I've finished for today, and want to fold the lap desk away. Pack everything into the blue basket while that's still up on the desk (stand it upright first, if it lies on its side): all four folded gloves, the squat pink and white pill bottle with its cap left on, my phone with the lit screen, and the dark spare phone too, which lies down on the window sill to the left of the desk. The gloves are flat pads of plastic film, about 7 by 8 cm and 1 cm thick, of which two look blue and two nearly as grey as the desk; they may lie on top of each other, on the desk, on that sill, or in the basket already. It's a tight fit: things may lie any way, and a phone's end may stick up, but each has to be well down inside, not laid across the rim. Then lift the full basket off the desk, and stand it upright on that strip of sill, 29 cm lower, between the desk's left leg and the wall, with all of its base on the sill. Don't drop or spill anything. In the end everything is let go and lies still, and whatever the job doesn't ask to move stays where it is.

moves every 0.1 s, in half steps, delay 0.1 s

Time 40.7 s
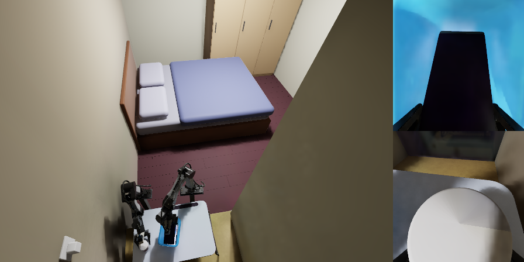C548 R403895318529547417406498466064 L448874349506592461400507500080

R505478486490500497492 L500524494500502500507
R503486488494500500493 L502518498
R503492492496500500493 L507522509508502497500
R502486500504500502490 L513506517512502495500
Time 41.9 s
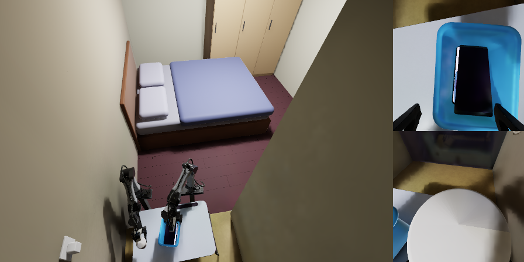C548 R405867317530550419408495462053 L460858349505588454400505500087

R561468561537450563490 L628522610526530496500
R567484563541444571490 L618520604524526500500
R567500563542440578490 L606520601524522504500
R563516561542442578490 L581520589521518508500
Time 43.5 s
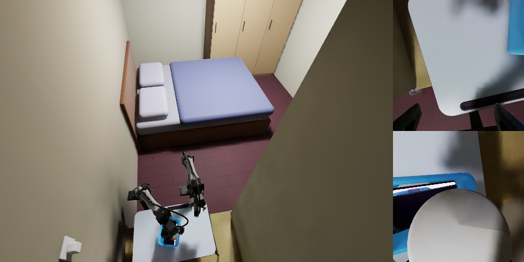C548 R450859329503596473493473404053 L499857373502593464400505508087

R478512518509496515490 L498504502
R483510517507496511490
R485508515507496511490
R487506515505496508490
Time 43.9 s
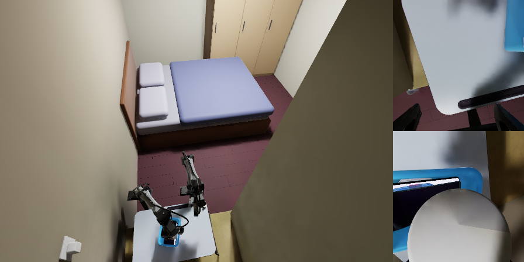C548 R449860330501597474495475403053 L498858374500594465400503509087

R487506515505496508490
R489506513505496508490
R491504511504498506490
R493504508
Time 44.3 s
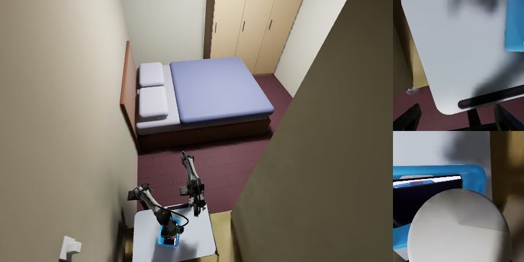C548 R448861331499597476497476403053 L498858374500594466400503509087

R496502504 L502498498
hold
L502498498
R500496498 L502498498
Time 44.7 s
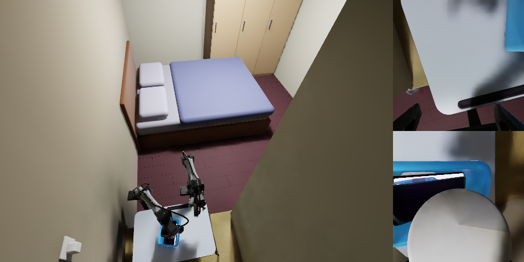C548 R447862332497597477497477403053 L498858374500594466400503509087

R500496498
R500496498
R500496498
R500496498
R500496498
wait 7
R494512498498502500490
R488528495498502502490
R482552495498504506490
R485560489496504504490
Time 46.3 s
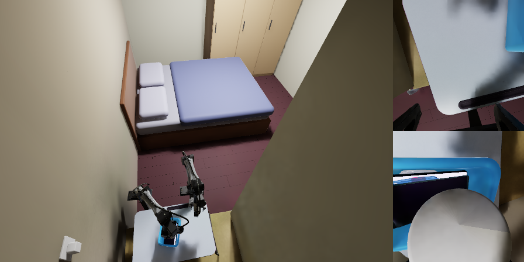C548 R446865332495598478498478402053 L499858374500594465400504509087

R489558485492502499490
R495554482492502497490
R500538480491502493490
R506524480491502493490
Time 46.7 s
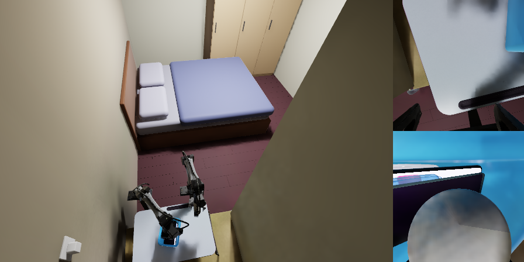C548 R443878334489598481499481402053 L499858374500594465400504509087

R503510484492502493519
R503496486492500493519
R498492494496500496514
R494490502
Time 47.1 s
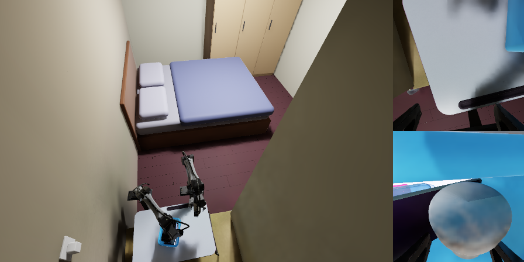C548 R444883332491597478498478402070 L499858374500594465400504509087

R489466509502500500500
R487446515504500502500
R493412511500502500500
R501388508496504496500
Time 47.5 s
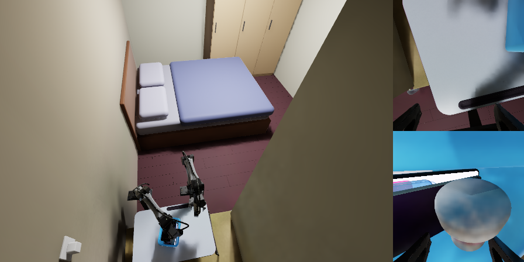C548 R443880332491597479498478402071 L499858374500594465400504509087

R483388517495514490500 L500498500500496502500
R456398529497526488500 L502500500500494502500
R414430547501540486500 L487500491502488502500
R389454553502552480500 L469502484502482500500
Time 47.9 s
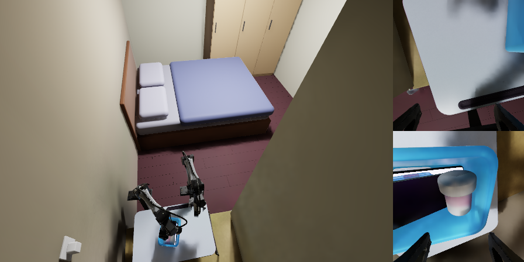C548 R442864333495596474491474404071 L499858374501594465400503508087

R369480556502562476500 L434506467504484498488
R372492548496566470500 L411510453506484496488
R374498546495570465500 L390514441508486495484
R374500546493572463500 L381514432509486491490
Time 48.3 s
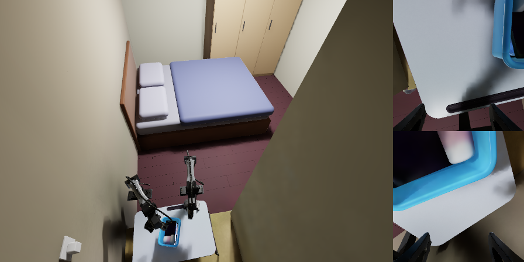C548 R418860343495597477461476411071 L486859369501595468400504509073

R368500548491576461500 L377514430509486489485
R364502549489578459500 L375514428507486487490
R368502548489574461500 L381516432507484487485
R376502542489570463500 L384518439509484485490
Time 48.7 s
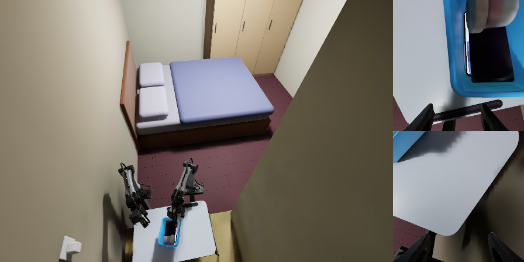C548 R395861352499597475430481431071 L465860359504596473401507512056

R401502534493558467500 L394518447511484485487
R420506528494546471500 L399520454513486483492
R450506518496530478500 L414520465513488483489
R471508514497518482500 L428522472513490483493
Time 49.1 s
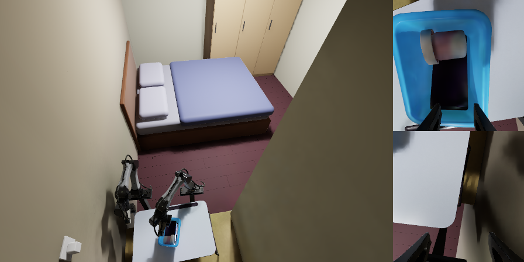C548 R372860360502595468406491467071 L439861345507596474401510510038

R494504506499506488500 L455522486513490485494
R504504500499498490500 L476520496511492485500
R508504501500496494500 L501520510511492485500
R508504501500498494500 L511518515511494485500
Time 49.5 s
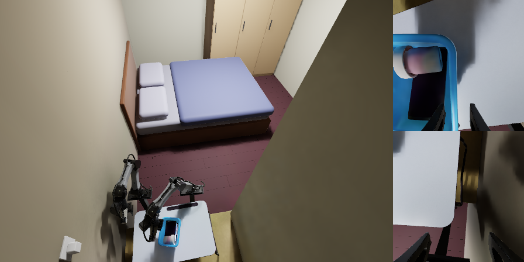C548 R369861361504594467404495473071 L428862339509597476401511507031

R506504500 L515520515509496487500
R506504500 L513520513509498487500
R506504500 L513522513509498489500
R504504500 L513522513507498489500
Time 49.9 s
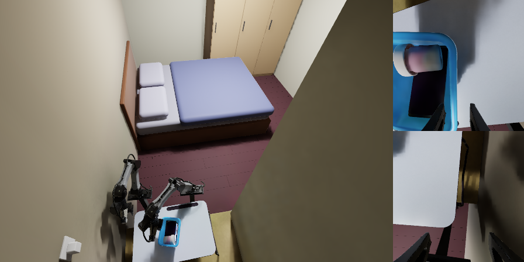C548 R369861361506594467404496473071 L428862340511597477401513506031

L509518511507500491500
L507514509505500492500
L506510506504500494500
L504506504
